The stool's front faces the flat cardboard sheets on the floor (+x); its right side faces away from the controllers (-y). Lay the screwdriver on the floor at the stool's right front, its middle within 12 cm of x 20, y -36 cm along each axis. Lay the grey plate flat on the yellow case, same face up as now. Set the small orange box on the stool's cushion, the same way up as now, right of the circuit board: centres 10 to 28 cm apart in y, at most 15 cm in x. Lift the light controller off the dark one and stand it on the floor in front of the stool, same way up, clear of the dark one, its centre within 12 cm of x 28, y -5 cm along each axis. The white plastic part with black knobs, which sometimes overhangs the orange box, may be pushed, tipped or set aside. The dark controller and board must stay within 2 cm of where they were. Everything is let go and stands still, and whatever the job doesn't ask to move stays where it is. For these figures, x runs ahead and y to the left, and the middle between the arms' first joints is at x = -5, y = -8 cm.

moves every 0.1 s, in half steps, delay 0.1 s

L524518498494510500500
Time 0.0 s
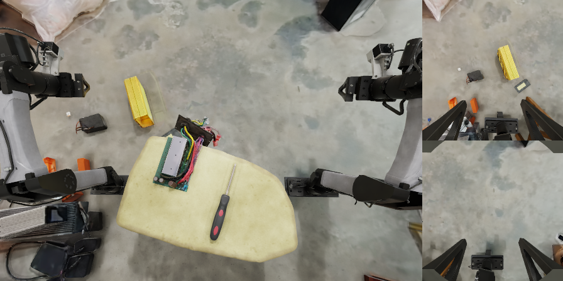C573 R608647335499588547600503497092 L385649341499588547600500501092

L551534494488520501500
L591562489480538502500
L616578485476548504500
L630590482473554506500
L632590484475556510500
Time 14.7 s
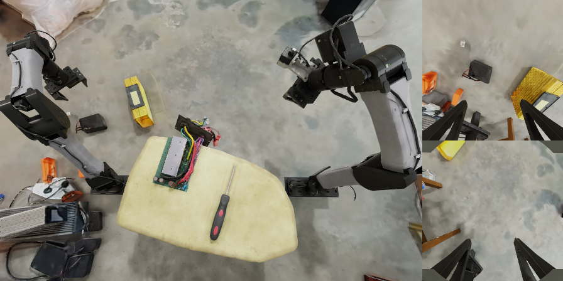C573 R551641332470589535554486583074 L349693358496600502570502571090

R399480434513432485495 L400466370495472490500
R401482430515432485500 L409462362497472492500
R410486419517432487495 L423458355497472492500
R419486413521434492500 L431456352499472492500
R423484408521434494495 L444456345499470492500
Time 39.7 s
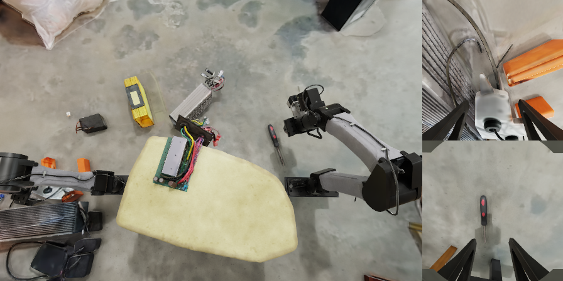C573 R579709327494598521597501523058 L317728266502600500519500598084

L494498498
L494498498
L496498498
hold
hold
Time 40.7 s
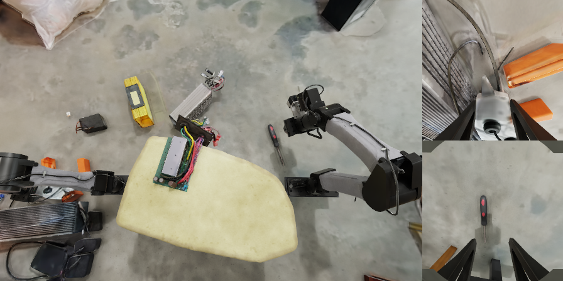C573 R579709327494598521597501523058 L316728266500600500517500599056

L500498500500502500460
L500498500500500500460
L500472500
L500444500
L500412500
L500380500
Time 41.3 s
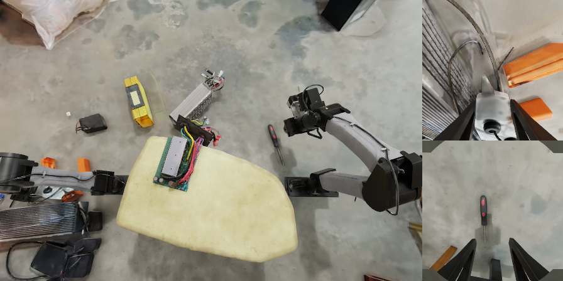C573 R579709327494598521597501523058 L316726266502600500517500599056

L498358500
L504350500
L512354505500502498490
L519360508500504494490
L502386548501514492490
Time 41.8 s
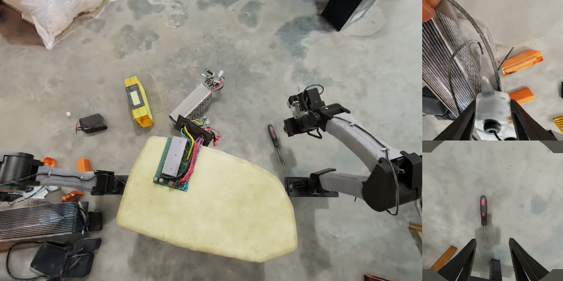C573 R579709327494598521597501523058 L311705266498600500517500599056

L481410585500522494490
L470444628500530494490
L466480650499532490490
L476502651499528486490
L482500649497526488490
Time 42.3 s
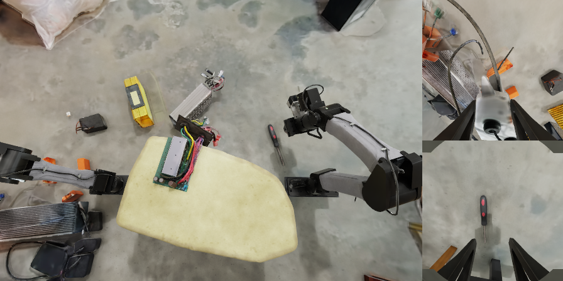C573 R579709327494598521597501523058 L302696291497600500538501592056

L492492648499524492490
L500486648498522494490
L514506631498520494490
L521530610497516492490
L525560558495506492490
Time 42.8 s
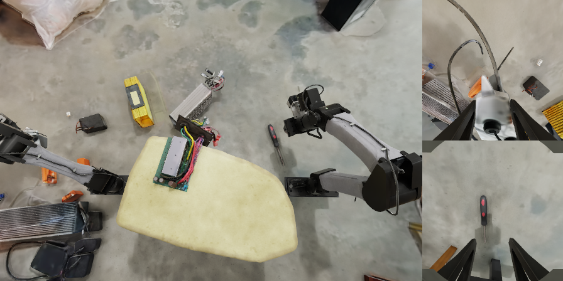C573 R579709327494598521597501523058 L299700323497600501556501583056

L514578523496500494490
L504588502
L494594498
L486576503504494504490
L479562506504496506490
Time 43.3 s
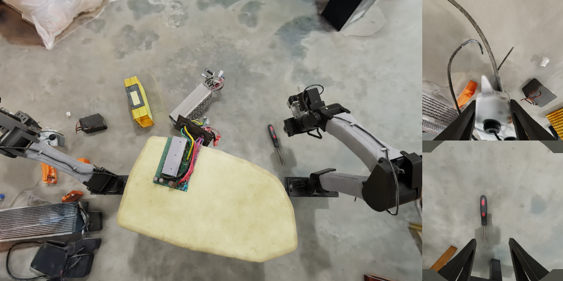C573 R579709327494598521597501523058 L304718325503600497558500581057

L481536507504496506490
L488518503504496504490
L492504499
L496500498
L498498496
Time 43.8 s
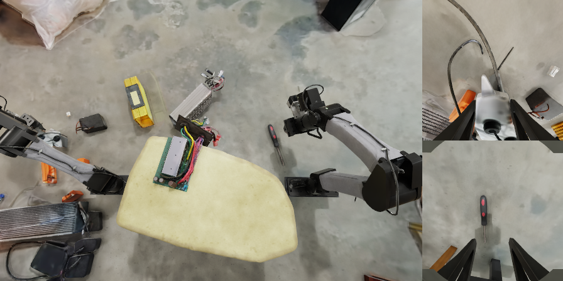C573 R579709327494598521597501523058 L301723326500600499558501581057

L500500494
L500500494
L500500496
hold
hold
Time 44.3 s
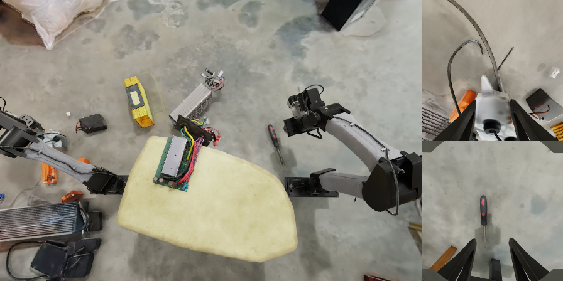C573 R579709327494598521597501523058 L301723326500600499557501582057

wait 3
L504504500
L504512500
L504516500
L502522500
L500524502
L496526504
L496526504
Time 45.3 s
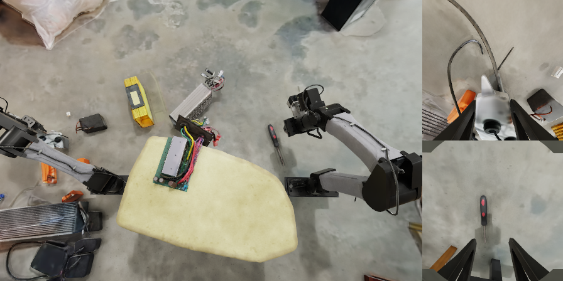C573 R579709327494598521597501523058 L302725325501600499557500582057

L496526504
L496520504
L496514504
L496508506
L496508504
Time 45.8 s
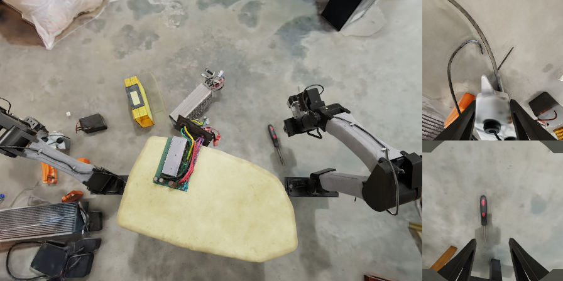C573 R579709327494598521597501523058 L302727325501600499557500582057

L498508504500500502527
L498506504500500500527
L500506502500500500523
L500506502
L500506502
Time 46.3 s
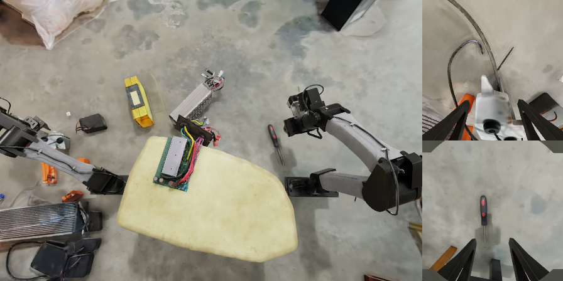C573 R579709327494598521597501523058 L301728325500600499556500583082

L500506502
L500480502
L500452500
L500406496500498500508
L503360492502496502508
L520354451507476511507
L541358407513456519500
L563394367514436529500
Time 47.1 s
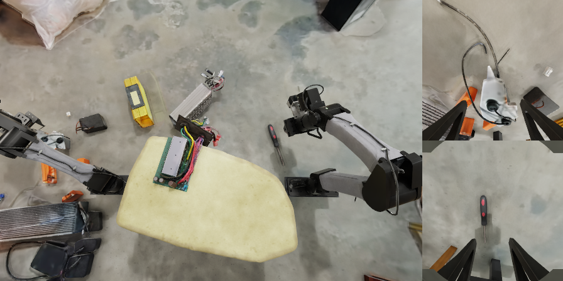C573 R579709327494598521597501523058 L304714320499600500550501587092

L551430362517426541500
L546464377514422551500
L539478389510420557500
L534476396503420562500
L534468398499418566500
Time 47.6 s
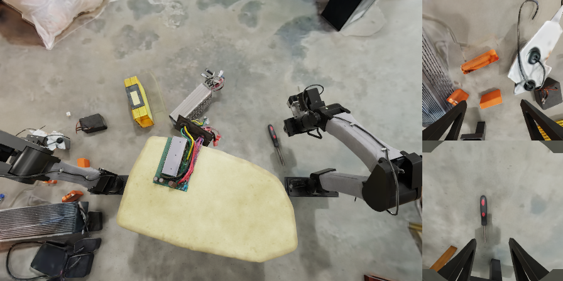C573 R579709327494598521597501523058 L325710293482598499504502600092

L540472401495416566500
L550478400489414563500
L552500400486418555490
L552518402484424549490
L539538407485436541483
